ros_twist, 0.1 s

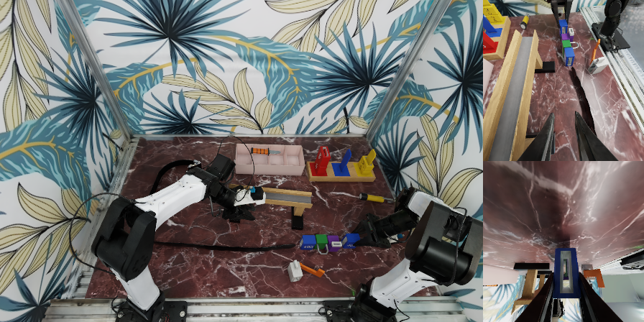R 206 -337 61, -1 57 -82, -100 0 1, 30. L 261 11 136, -13 -73 -67, -99 16 1, 29. Camera -116 55 865, 63 -1 -77, -1 -100 1

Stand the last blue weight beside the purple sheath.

right_twist: {linear: {x: 0.002, y: 0.028, z: -0.012}, angular: {x: 0.00, y: 0.00, z: 0.00}}
right_gripper: {position: 0.000}
left_twist: {linear: {x: 0.000, y: 0.000, z: 0.000}, angular: {x: 0.00, y: 0.00, z: 0.00}}
left_gripper: {position: 0.030}
